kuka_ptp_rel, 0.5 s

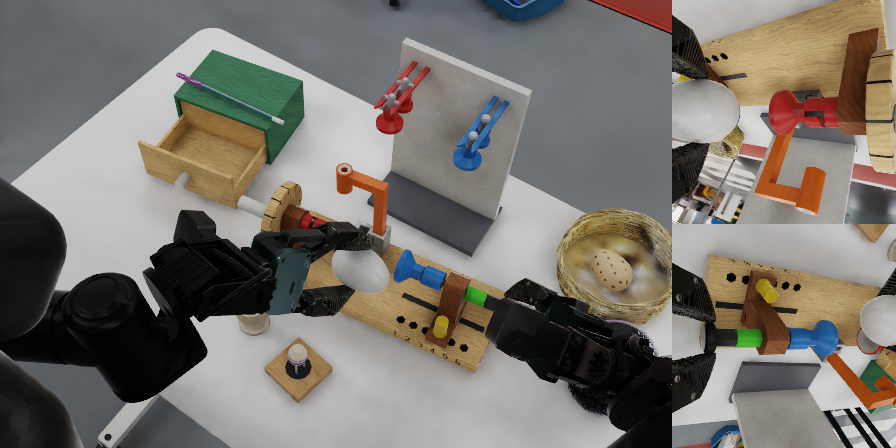R joints -45 -55 61 -74 -1 -22 37, 545 -207 98, 38 64 -66, 81 11 58, 30. L joints -16 22 -59 -118 118 -52 38, 472 -35 131, 76 -36 -55, 61 8 79, 55. Camera 18 -325 967, 47 34 -81, 59 -81 0

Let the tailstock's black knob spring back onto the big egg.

R: PTP_REL {A1 -0.18, A2 0.05, A3 -0.02, A4 1.11, A5 -0.10, A6 -1.01, A7 0.22}
R: GRIP(21.1)
L: PTP_REL {A1 -0.47, A2 -1.11, A3 1.45, A4 3.23, A5 2.30, A6 1.34, A7 -2.29}
L: GRIP(49.0)
